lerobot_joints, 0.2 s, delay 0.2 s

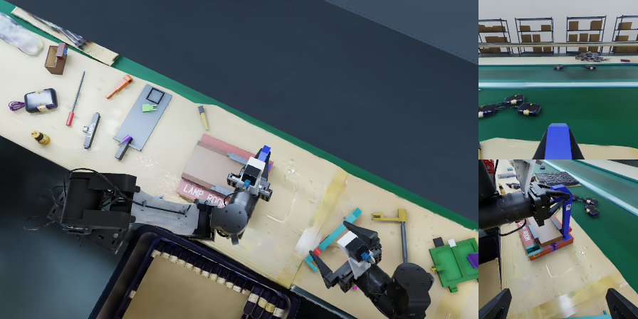R joints 27 49 33 -14 -35 -18, 208 -169 205, 37 84 -40, 91 -41 0, 95. L joints -68 113 57 56 -71 -1, 315 40 191, 100 6 0, 6 -100 0, 16. Camera 64 -26 1053, 24 12 -96, 45 -89 0
{"right_j1.pos": 27.3, "right_j2.pos": 49.0, "right_j3.pos": 33.1, "right_j4.pos": -13.9, "right_j5.pos": -34.8, "right_j6.pos": -18.3, "right_grip.pos": 100, "left_j1.pos": -67.8, "left_j2.pos": 112.7, "left_j3.pos": 56.6, "left_j4.pos": 56.0, "left_j5.pos": -70.9, "left_j6.pos": -0.6, "left_grip.pos": 17}

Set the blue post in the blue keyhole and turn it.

{"right_j1.pos": 27.3, "right_j2.pos": 49.0, "right_j3.pos": 33.1, "right_j4.pos": -13.9, "right_j5.pos": -34.8, "right_j6.pos": -18.3, "right_grip.pos": 100, "left_j1.pos": -67.5, "left_j2.pos": 114.7, "left_j3.pos": 56.2, "left_j4.pos": 58.3, "left_j5.pos": -70.8, "left_j6.pos": -0.6, "left_grip.pos": 0}
